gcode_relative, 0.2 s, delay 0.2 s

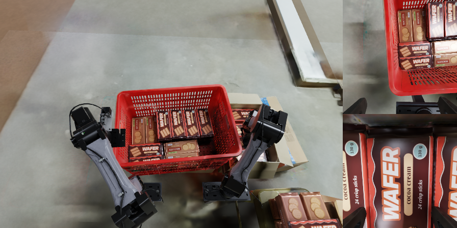R 290 -410 424, -1 -34 -94, -100 2 0, 84. L 180 288 765, 36 0 -93, 2 -100 0, 91. Camera -104 46 1480, 48 0 -88, -1 -100 0

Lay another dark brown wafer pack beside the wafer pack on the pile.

T1 G91 G1 X0.4 Y-0.4 Z-5.3 A0.0 B0.0 C0.0 S82.6
T2 G91 G1 X0.0 Y0.0 Z0.0 A0.0 B0.0 C0.0 S92.0
